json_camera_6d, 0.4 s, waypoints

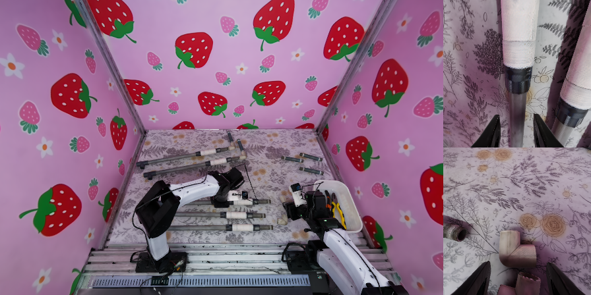R 324 263 882, -19 -4 98, 96 -23 17, 63. L 0 252 894, 0 49 87, 2 87 -49, 36. Camera 894, -2 -64 -77
{"right": {"position": [0.324, 0.263, 0.882], "rotation": [-0.214, -0.973, -0.083, 0.959, -0.226, 0.172], "gripper": 0.063}, "left": {"position": [0.000, 0.252, 0.894], "rotation": [1.000, -0.015, 0.008, 0.017, 0.870, -0.492], "gripper": 0.036}}

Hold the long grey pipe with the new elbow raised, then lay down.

{"right": {"position": [0.318, 0.259, 0.903], "rotation": [-0.211, -0.974, -0.080, 0.961, -0.222, 0.168], "gripper": 0.064}, "left": {"position": [0.001, 0.262, 0.912], "rotation": [1.000, -0.018, 0.005, 0.018, 0.875, -0.484], "gripper": 0.036}}
